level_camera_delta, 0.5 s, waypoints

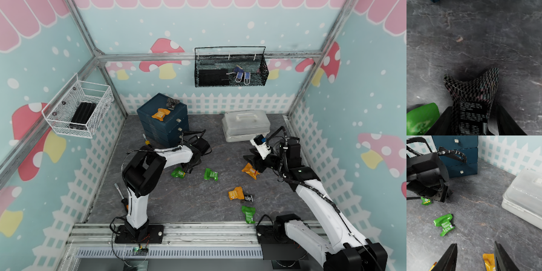R 204 645 413, -62 49 62, 71 1 71, 44. L -83 841 483, -21 90 38, 88 0 48, 51. Camera 859, 0 78 63, 100 0 0

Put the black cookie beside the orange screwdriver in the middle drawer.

R477485515500498500501 L499504499498502500454
